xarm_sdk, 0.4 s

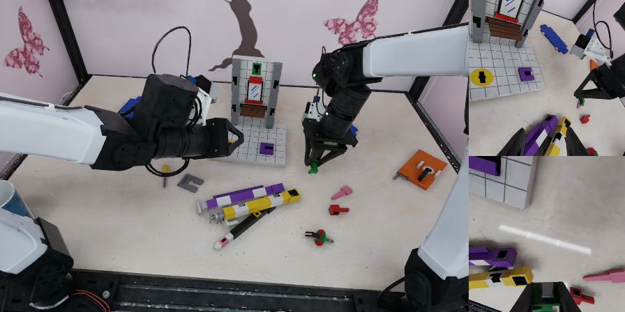R 293 -159 80, -4 21 -98, 17 -96 -22, 25. L 262 24 156, 62 -63 -46, -38 -76 52, 41. Camera -193 5 543, 72 2 -69, 5 -100 3
right.set_servo_cartesian([292.8, -158.7, 79.9, -167.4, 0.3, 10.3])
right.set_gripper_position(228)
left.set_servo_cartesian([261.9, 24.4, 155.8, 131.6, -45.7, 12.2])
left.set_gripper_position(368)

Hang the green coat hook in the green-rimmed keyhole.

right.set_servo_cartesian([285.5, -84.2, 161.3, -145.0, 18.5, -21.4])
right.set_gripper_position(0)
left.set_servo_cartesian([221.9, -30.5, 186.0, 109.5, -29.9, 43.2])
left.set_gripper_position(367)
